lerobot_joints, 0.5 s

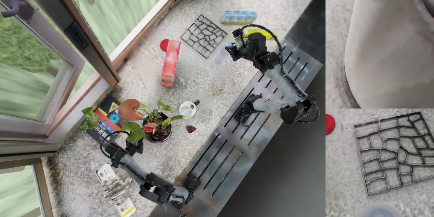R joints -23 65 59 -35 -5 -5, 318 -428 243, 73 -22 -65, -27 -96 2, 30. L joints 7 121 85 -59 51 74, 386 228 74, 4 -78 -63, -91 -29 31, 3. Camera 273 191 1168, 11 -15 -98, -78 -63 0
{"right_j1.pos": -22.7, "right_j2.pos": 64.6, "right_j3.pos": 59.1, "right_j4.pos": -35.3, "right_j5.pos": -4.8, "right_j6.pos": -5.3, "right_grip.pos": 32, "left_j1.pos": 7.4, "left_j2.pos": 121.3, "left_j3.pos": 84.7, "left_j4.pos": -59.0, "left_j5.pos": 50.7, "left_j6.pos": 74.1, "left_grip.pos": 3}

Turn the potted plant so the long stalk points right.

{"right_j1.pos": -23.2, "right_j2.pos": 67.2, "right_j3.pos": 55.5, "right_j4.pos": -30.9, "right_j5.pos": -6.1, "right_j6.pos": -5.4, "right_grip.pos": 0, "left_j1.pos": 5.0, "left_j2.pos": 120.0, "left_j3.pos": 80.6, "left_j4.pos": -56.2, "left_j5.pos": 53.4, "left_j6.pos": 71.3, "left_grip.pos": 4}
